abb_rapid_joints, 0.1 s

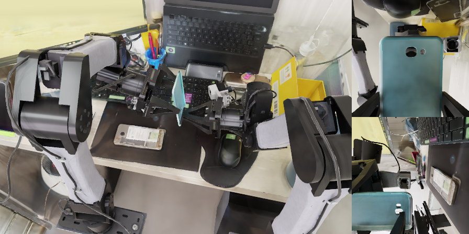R joints 17 104 37 42 -72 66, 284 48 117, 0 99 -12, -2 -12 -99, 14. L joints 6 98 67 -75 75 -73, 281 78 188, 2 -96 -27, 100 2 0, 76. Camera -119 -4 715, 54 12 -83, 21 -98 0
T_ROB_R: MoveAbsJ [16.9,104.3,36.6,42.4,-72.1,66.1], vmax, fine, tool0;
T_ROB_R: g_MoveTo 13.5;
T_ROB_L: MoveAbsJ [5.9,98.3,67.3,-74.6,74.9,-72.7], vmax, fine, tool0;
T_ROB_L: g_MoveTo 76.3;

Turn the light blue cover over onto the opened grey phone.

T_ROB_R: MoveAbsJ [16.7,104.7,36.4,43.7,-73.1,66.9], vmax, fine, tool0;
T_ROB_L: MoveAbsJ [5.9,98.0,67.0,-73.9,76.0,-73.4], vmax, fine, tool0;
T_ROB_L: g_MoveTo 66.1;
